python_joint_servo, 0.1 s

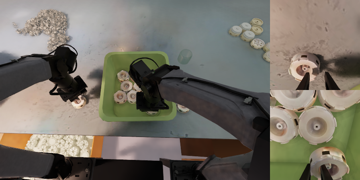R joints 38 98 62 -51 1 36, 239 -61 51, 5 4 -100, 3 -100 -4, 18. L joints -2 96 58 -49 1 -44, 288 243 40, 4 0 -100, 67 -75 3, 29. Camera 63 -16 578, 43 2 -90, 3 -100 -1
right.servo_j([0.660, 1.707, 1.089, -0.882, 0.015, 0.625])
right.gripper.move(0.018)
left.servo_j([-0.037, 1.676, 1.009, -0.849, 0.010, -0.770])
left.gripper.move(0.029)

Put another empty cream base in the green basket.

right.servo_j([0.653, 1.759, 1.085, -0.887, 0.013, 0.620])
right.gripper.move(0.005)
left.servo_j([-0.037, 1.739, 1.008, -0.842, 0.005, -0.770])
left.gripper.move(0.030)
